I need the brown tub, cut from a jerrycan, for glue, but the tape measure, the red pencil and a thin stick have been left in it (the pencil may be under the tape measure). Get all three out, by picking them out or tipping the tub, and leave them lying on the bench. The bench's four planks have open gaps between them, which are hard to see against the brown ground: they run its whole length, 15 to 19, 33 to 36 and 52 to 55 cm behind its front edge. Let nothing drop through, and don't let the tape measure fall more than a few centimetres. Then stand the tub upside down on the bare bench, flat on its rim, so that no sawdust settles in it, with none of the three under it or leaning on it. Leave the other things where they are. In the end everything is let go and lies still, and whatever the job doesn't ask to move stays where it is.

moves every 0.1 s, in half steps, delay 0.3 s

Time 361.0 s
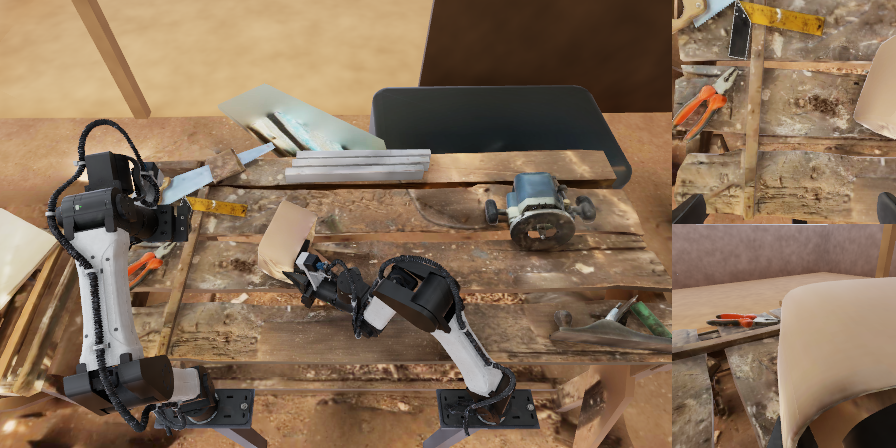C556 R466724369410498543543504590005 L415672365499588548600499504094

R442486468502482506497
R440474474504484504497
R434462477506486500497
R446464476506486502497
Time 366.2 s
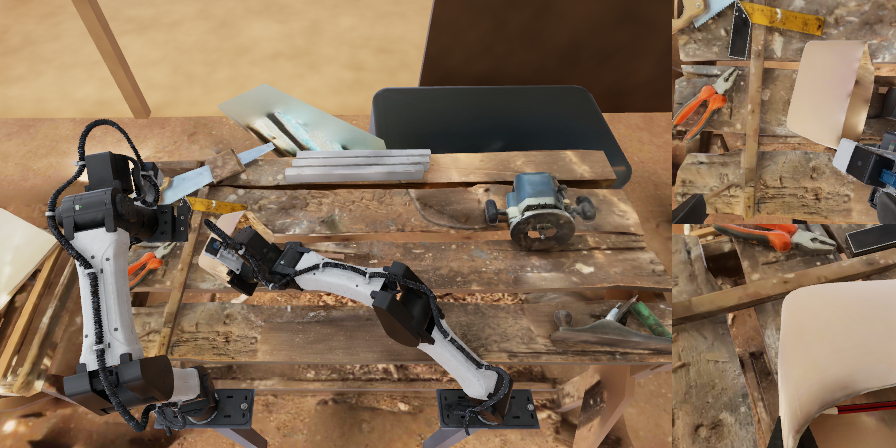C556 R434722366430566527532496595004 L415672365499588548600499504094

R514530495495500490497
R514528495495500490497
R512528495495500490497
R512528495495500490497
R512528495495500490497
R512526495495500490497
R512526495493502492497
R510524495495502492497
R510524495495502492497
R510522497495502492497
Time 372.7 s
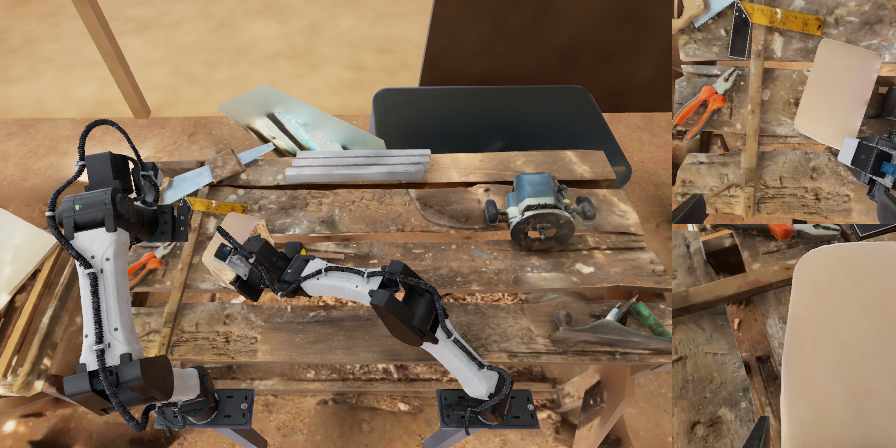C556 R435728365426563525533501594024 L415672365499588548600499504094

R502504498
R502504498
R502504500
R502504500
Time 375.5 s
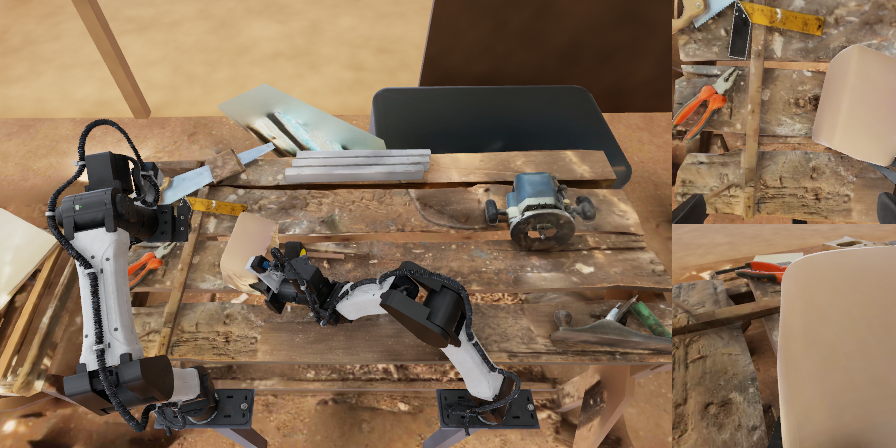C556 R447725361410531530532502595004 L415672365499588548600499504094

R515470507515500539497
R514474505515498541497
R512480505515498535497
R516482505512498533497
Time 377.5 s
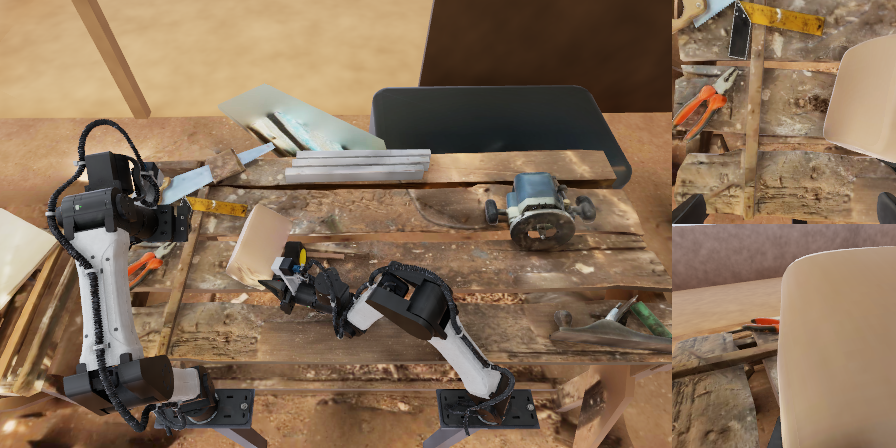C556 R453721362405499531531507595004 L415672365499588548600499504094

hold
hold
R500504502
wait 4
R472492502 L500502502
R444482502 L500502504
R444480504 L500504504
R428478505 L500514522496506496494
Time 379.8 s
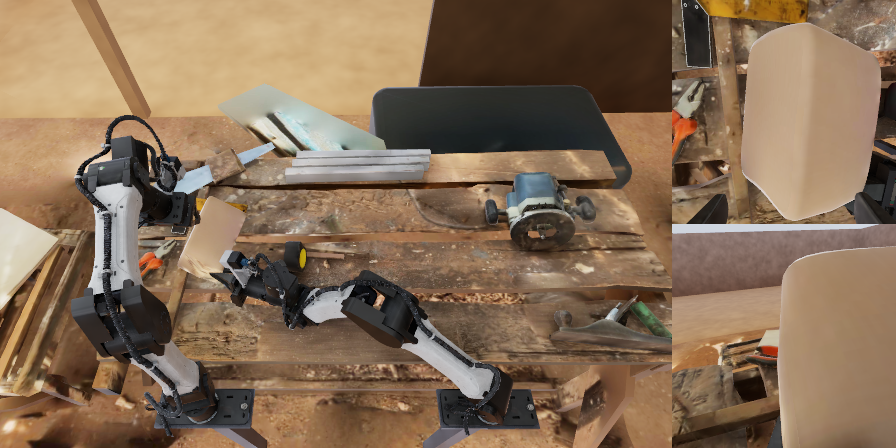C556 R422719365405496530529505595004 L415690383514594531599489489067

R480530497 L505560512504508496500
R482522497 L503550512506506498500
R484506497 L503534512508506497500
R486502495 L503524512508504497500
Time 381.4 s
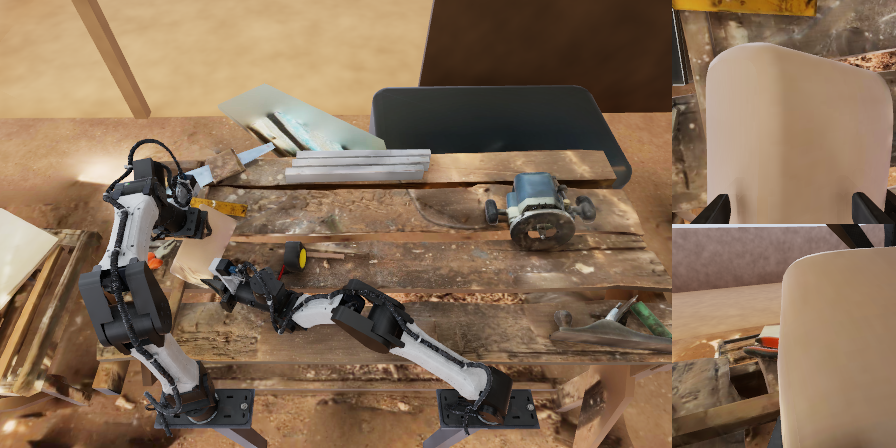C556 R416726364405497531530504595004 L415710388516594531598488485067

L504492498
L502492500
L500496500
hold
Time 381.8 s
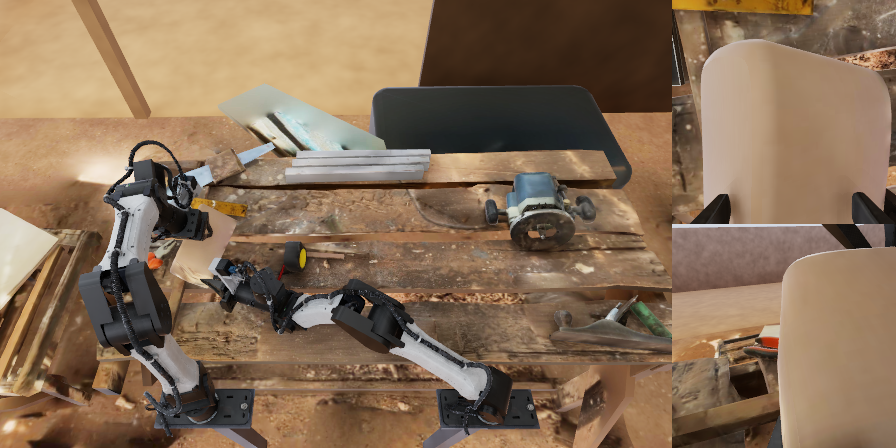C556 R416726364405497531530504595004 L416711387518593531598487484067

hold
hold
L504504498
L508510497
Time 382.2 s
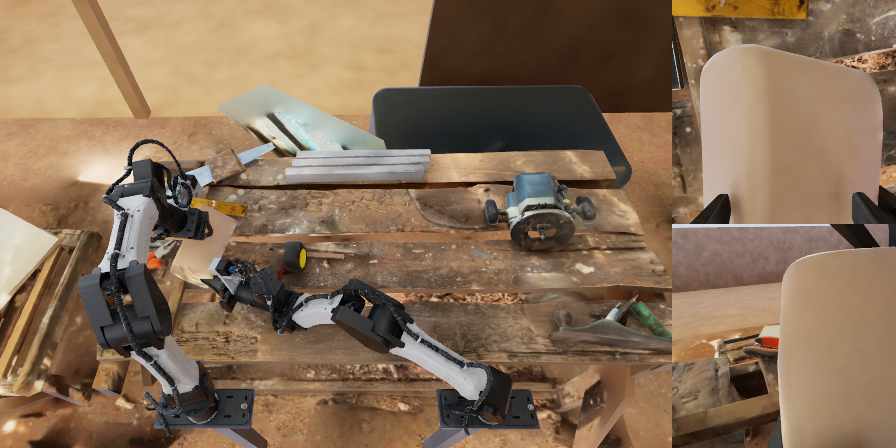C556 R416726364405497531530504595004 L416710387518593532598487483067

R500502500500500500525 L508508497
R500502500500500500525 L508506497
R500504500500500500518 L506504498
R502516500 L506504498
R504520500498500494500 L504504498
R504520500498500494500 L504504496
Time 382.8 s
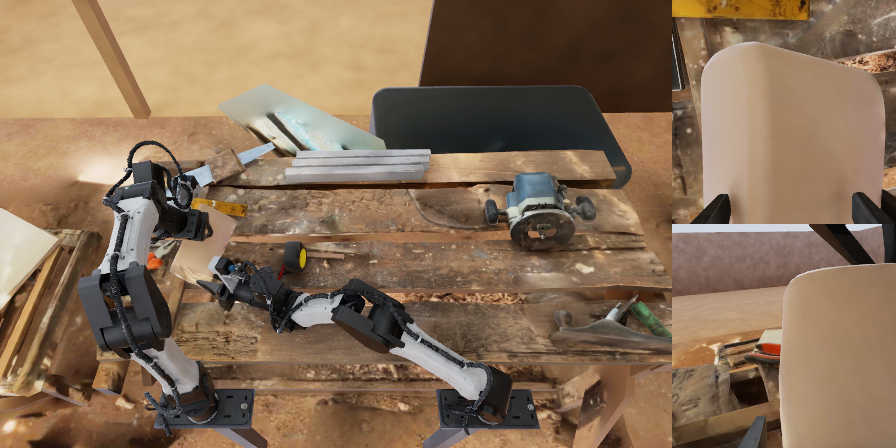C556 R416723365405494531530504595027 L416710387518592534598487483067

R526516492495500492500 L508506495
R549512484495502492500 L510506495496500498500
R571496477495502490500 L514506495
R577436478500504498500 L520506493
R571374481503506508507 L526506492
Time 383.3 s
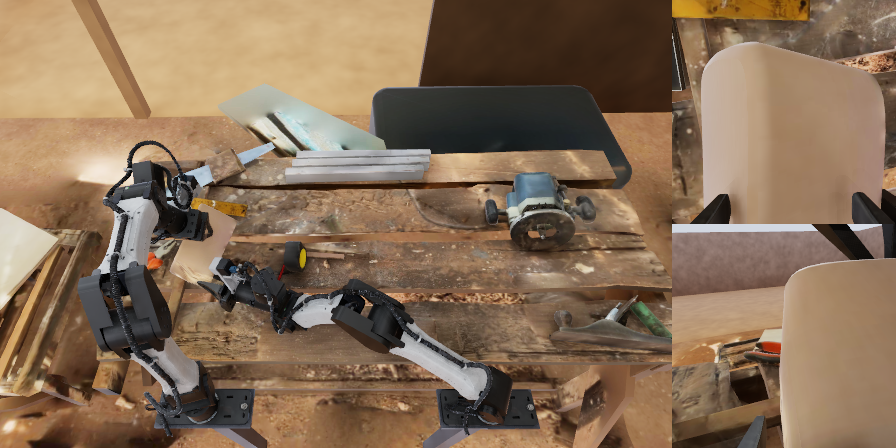C556 R418728364405498531530504595028 L416710387518592534598487483067

R544362493507506516507 L524508492
R545374491505508512500 L524510492
R545412491502508506500 L522512492494498500500
R565438485498508494509 L529514490494498504500
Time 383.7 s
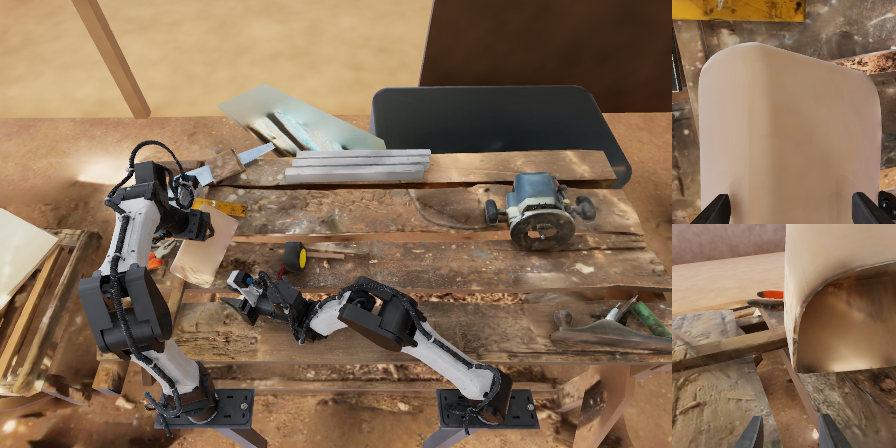C556 R430729358405509531532505595034 L418710387518592534598487482067

R571430487495510490509 L535518487494498506500
R565430489495508490500 L533520488494498506500
R570428497495510490507 L529524490495496510507
R578442502493510486507 L525526490495494514507
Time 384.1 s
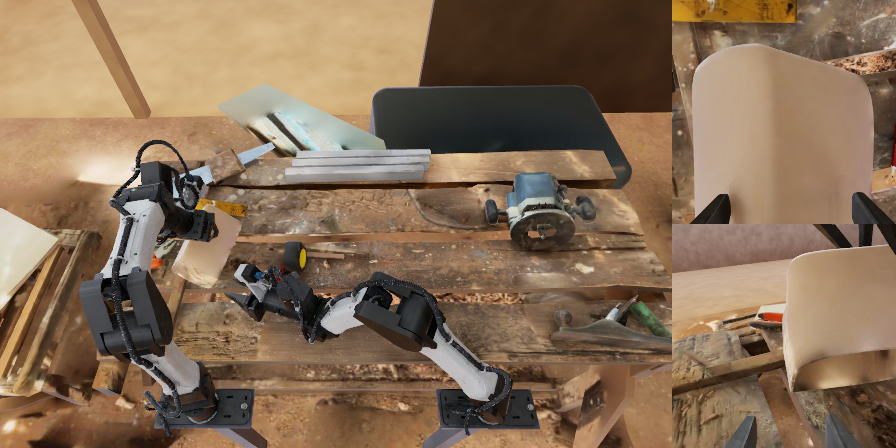C556 R438721356406510534534505594042 L421710387517592535598489481067

R575470505493510482500 L518518495499492514500
R579476508490512479507 L514510501503492516505
R589476518490514477507 L510506505507492518505
R586482518490514479500 L503504508507492520500
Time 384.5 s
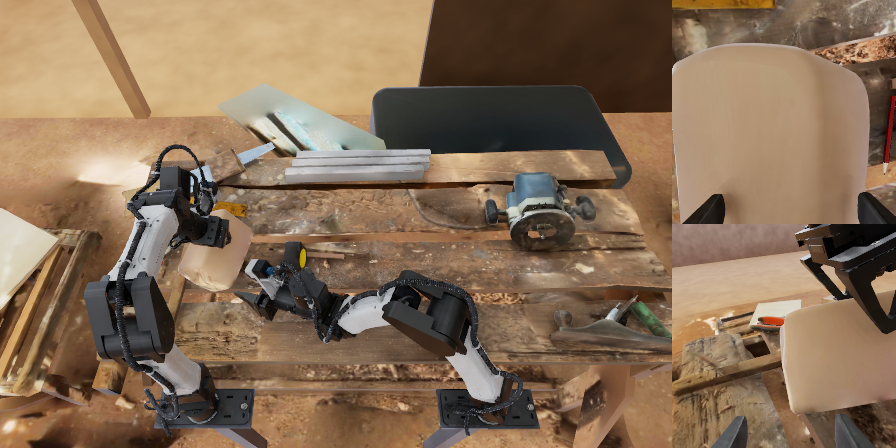C556 R446711354407513535536505593048 L427713384515594531598491480073

R589476518490514479507 L505504508508492522500
R593480513490512477507 L505506510510492523500
R587492510490510477500 L501504510510492521500
R593490511490512477507 L501504510510490523507
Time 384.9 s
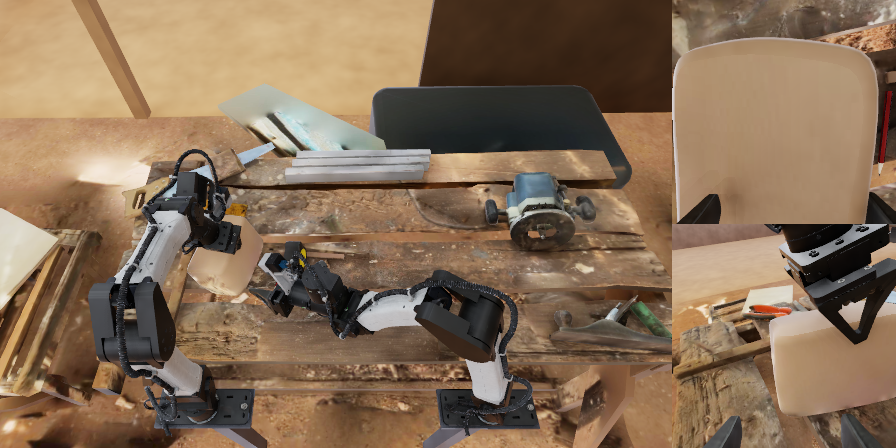C556 R457706355410521539541505591058 L432716382510594531598496480078

R597492509490512475507 L501504514512490525507
R583502506490510477500 L499500514512490521500
R585496506490510477506 L501502514512490521500
R591498506490510475506 L503504512512490523500
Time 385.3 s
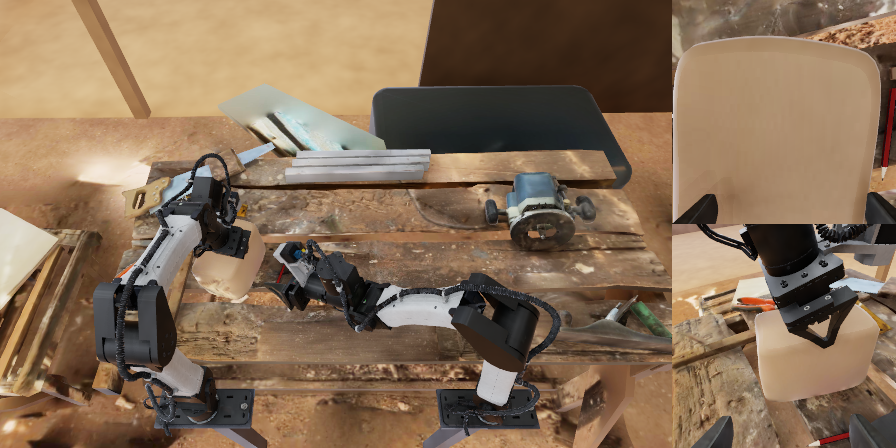C556 R466702356413528542545505589066 L435718381504595532598503479082

R601498507490510471509 L511510509510492527506
R605492506490510473507 L513512509510492527506
R600496503490508473509 L505492512510490525505
R596500501488506471506 L497476510510490523500
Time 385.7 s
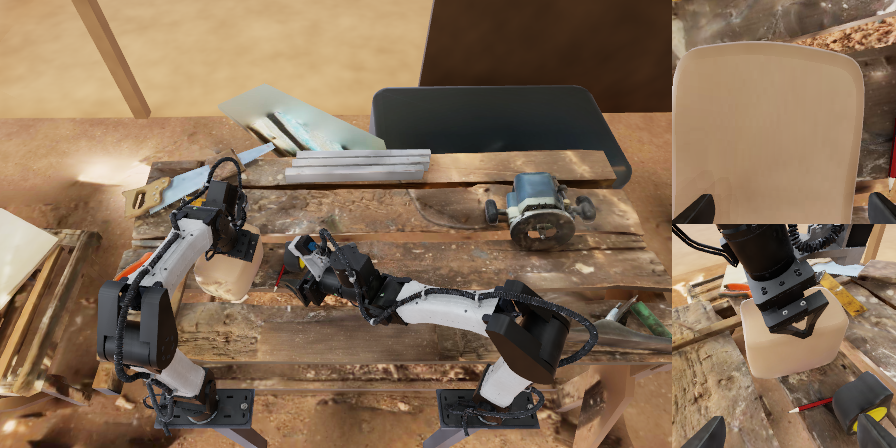C556 R476698357418536544549505587074 L438720381496594534597512480085

R590500500488506473508 L489448511507490518500
R580492500488504477506 L487428511507490514500
R562482496493500482500 L487422511505492510500
R548478493495498488505 L488428505503494510500
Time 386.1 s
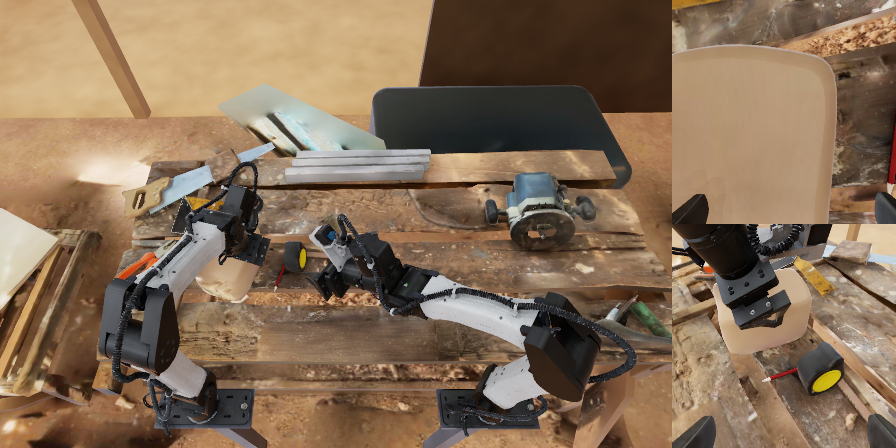C556 R489696360425546548555502583085 L441720381488592536596521480091

R539480491495496492505 L488440495501494510500
R533482492496496494500 L487448493499494510500
R529478492498498496500 L488452495501494508500
R525474490 L490454497501494508500
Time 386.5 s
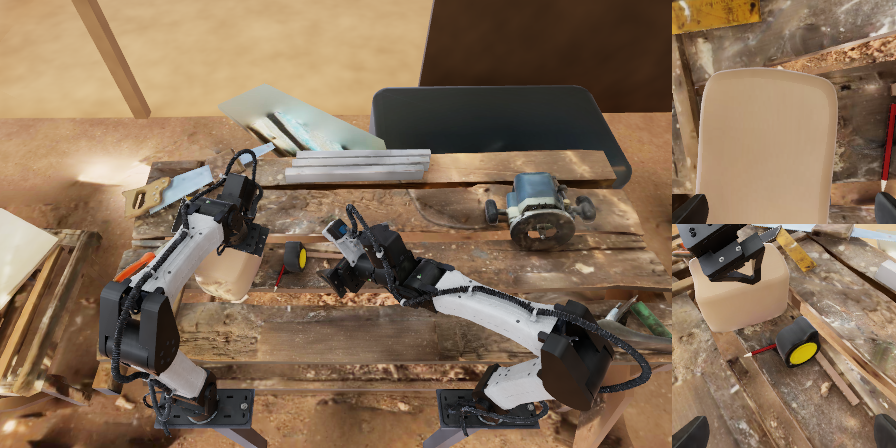C556 R497696362431554549558500581092 L441711383486591539596522482091

R523470490500496498500 L490458499503496508500
R524470494 L490460501503496508500
R524472494 L490462501503496508500
R524474492500498500500 L490460503503496508500
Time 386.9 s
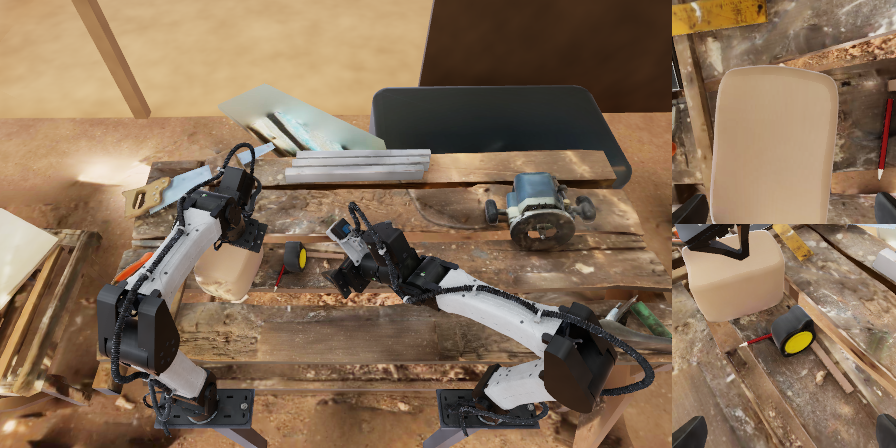C556 R500697362433557548559500581093 L441706382485592537596523482091

R521474490 L490464503503496508500
R517474491 L490472503503496508500
R515474491 L490480503503496508500
R515472491 L490482503503496508500
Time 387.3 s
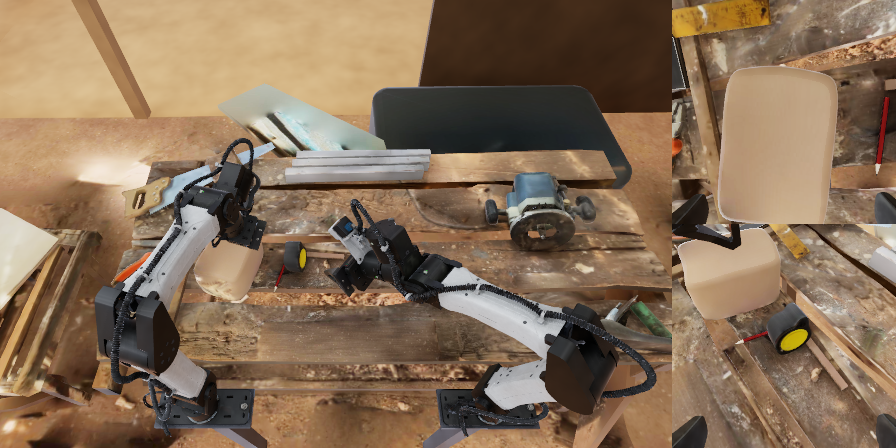C556 R501696362434558548559500581093 L441703382485592538596523482091

R514472493 L492482505503496508500
R514472493 L492482505503496508500
R510474493 L492484505502496506500
R506486494 L494492502
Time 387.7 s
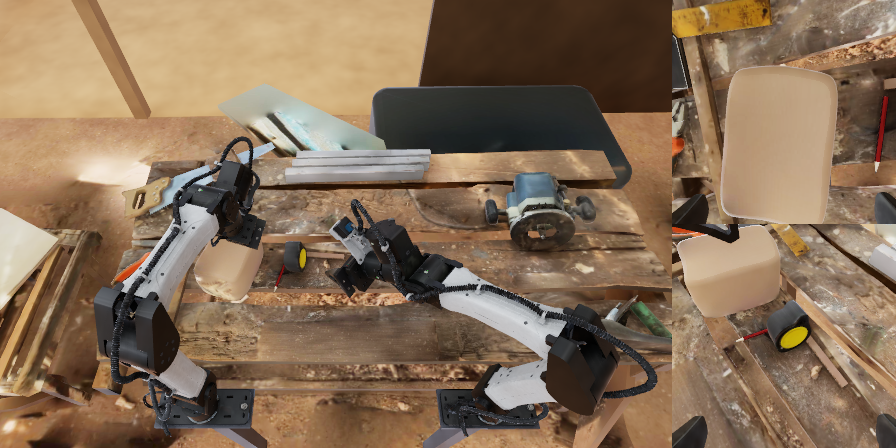C556 R502696362435558548559500581093 L441702382485592537596523482091

R502500496 L496502500
R502508498
R500506500 L502504502
R500504500 L502504504
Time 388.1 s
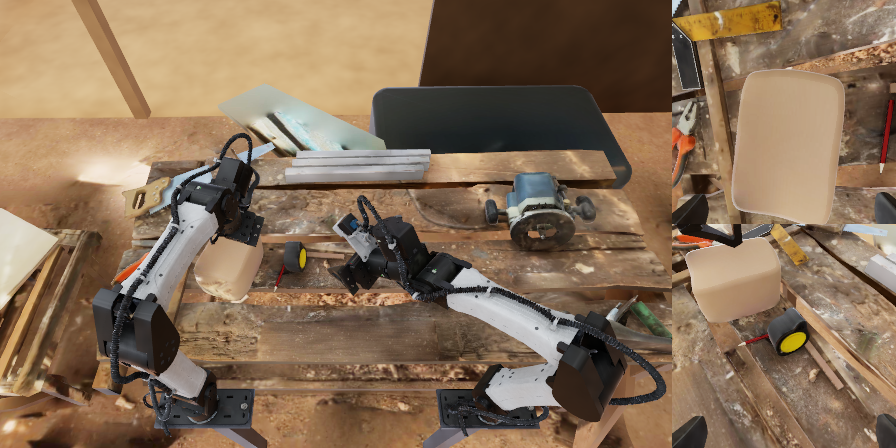C556 R503692361433557548558500581093 L439699382482590539595526484091

L502504504
L502504502
L502504502
hold
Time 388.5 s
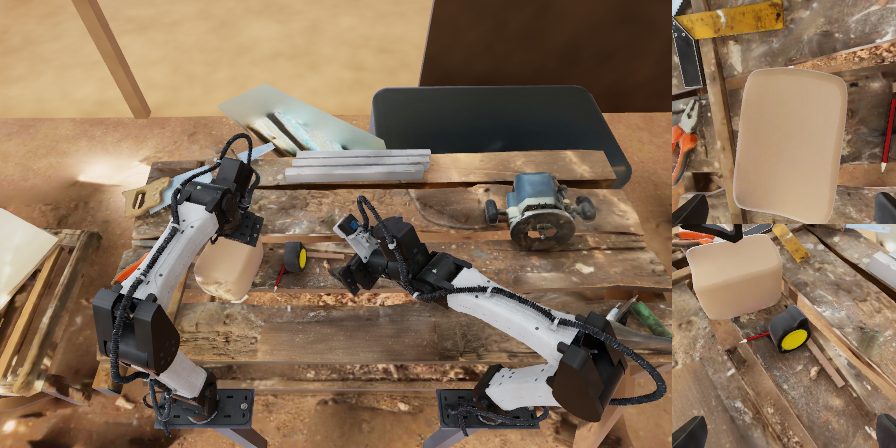C556 R503693361433557548558500582093 L439699382481590538595526484091

hold
hold
hold
hold
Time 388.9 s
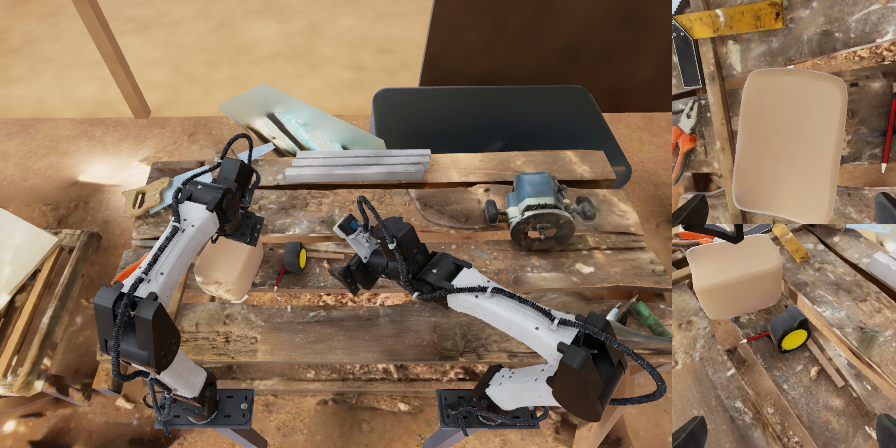C556 R503693361433557548558500582093 L440700382481591538595526484091

hold
hold
hold
hold
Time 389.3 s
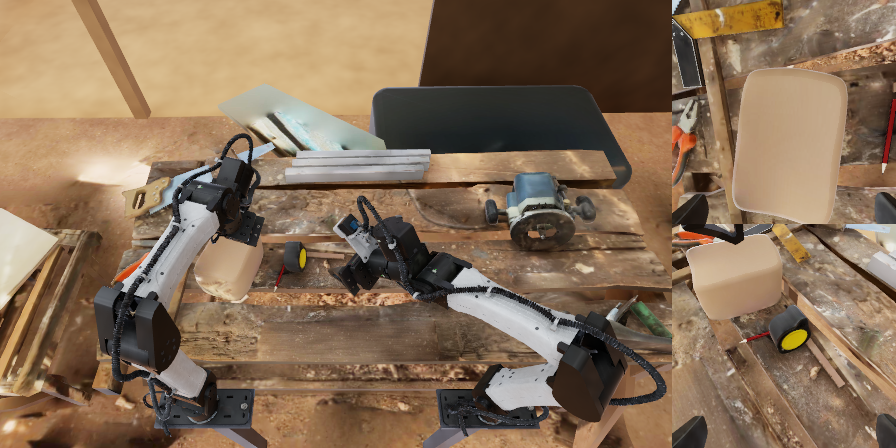C556 R503693361433557548558500582093 L440700382481591538595526484091

hold
hold
hold
hold
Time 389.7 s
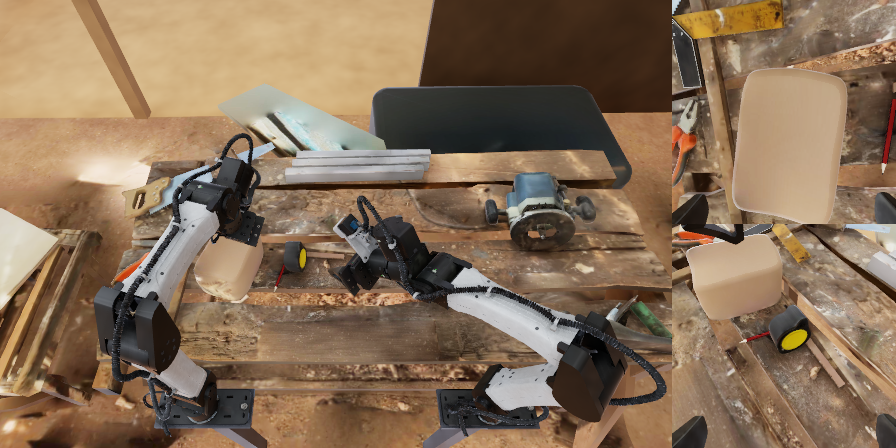C556 R503693361433557548558500582093 L440700382481591538595526484091

hold
hold
hold
hold
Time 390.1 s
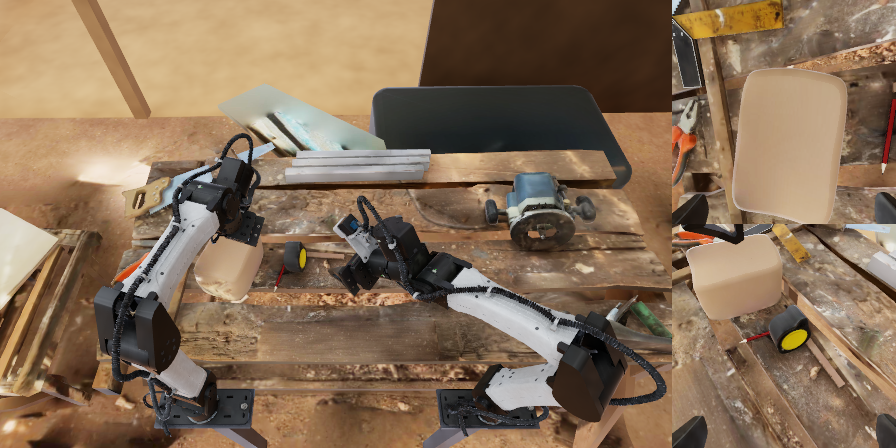C556 R503693361433557548558500582093 L440700382481591538595526484091

done
